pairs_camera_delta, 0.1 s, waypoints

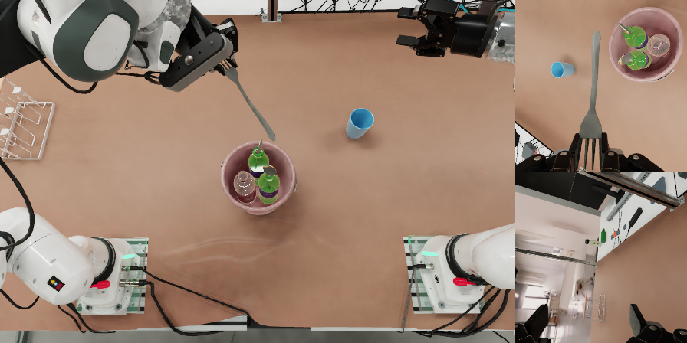R 304 -315 672, -84 -33 44, 37 24 90, 88. L -63 -215 625, 41 11 91, -83 45 32, 25. Camera 1027, -2 -32 -95

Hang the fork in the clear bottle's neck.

R: position x=+1 y=+1 z=+0 rotation rx=+0.2 ry=-0.1 rz=-0.1 | L: position x=-38 y=+52 z=-28 rotation rx=+15.4 ry=-5.2 rz=+9.4 grip=-25
